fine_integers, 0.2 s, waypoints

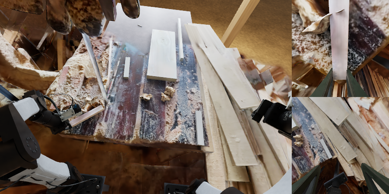R 219 -405 308, 41 -22 -88, -48 -87 -1, 92. L 236 353 21, 18 -20 -96, -76 -65 -1, 29. Camera -2 -1 700, 56 -1 -83, 9 -99 7
21922,-40458,30809,28500,-7394,7092,9220,23640,35342,2130,27412,-12555,3832,2869

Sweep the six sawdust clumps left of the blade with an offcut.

21947,-40416,30818,28473,-7438,7086,9220,26891,36836,1622,28846,-9656,3329,0
